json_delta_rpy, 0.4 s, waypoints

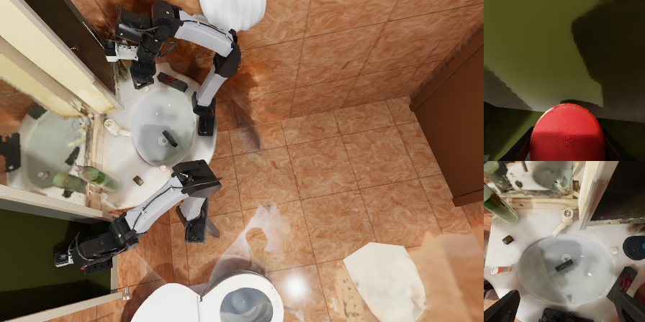R 192 -183 348, 58 14 -81, 22 -97 -1, 92. L 300 406 188, 74 25 -62, 31 -95 -2, 59. Camera -188 382 1058, 2 -35 -94, -100 -4 0

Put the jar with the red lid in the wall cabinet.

{"right": {"position": {"x": -0.2, "y": 0.0, "z": -0.1}, "rotation": {"roll": 0.0, "pitch": 0.0, "yaw": 0.1}}, "left": {"position": {"x": -3.9, "y": -1.9, "z": -20.1}, "rotation": {"roll": -1.4, "pitch": 2.6, "yaw": 1.5}, "grip": 0.57}}
